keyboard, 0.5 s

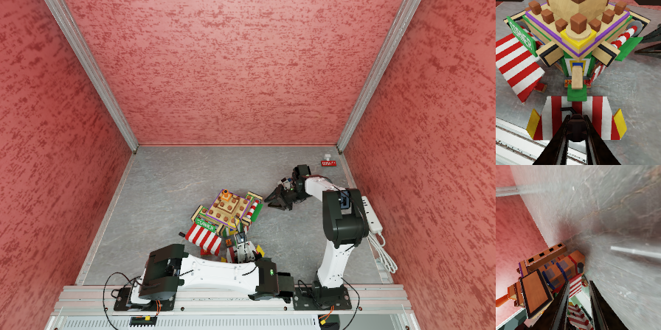R 99 829 470, -80 60 3, 57 77 -29, 27. L -10 780 239, -23 69 69, 95 1 32, 20. Camera 893, 1 77 63, 100 -1 0

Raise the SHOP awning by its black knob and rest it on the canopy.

R> a1 r1 L> d1 f1 x15
